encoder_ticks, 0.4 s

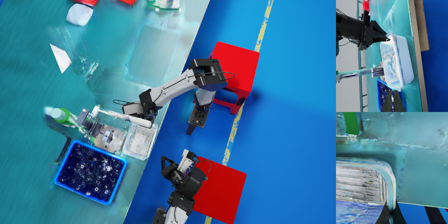R joints 37 89 54 -48 -3 35, 220 -134 203, 7 12 -99, 3 -99 -11, 6. L joints -100 77 33 -7 -53 34, 85 4 269, 73 -51 -46, -49 9 -87, 5. Camera 47 53 1251, 9 -24 -97, -94 -35 0
2467,3064,2665,1504,2012,2450,6,916,2921,2426,1964,1441,2431,5

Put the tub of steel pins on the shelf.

2467,3038,2698,1500,1993,2447,0,916,2921,2426,1964,1441,2431,5
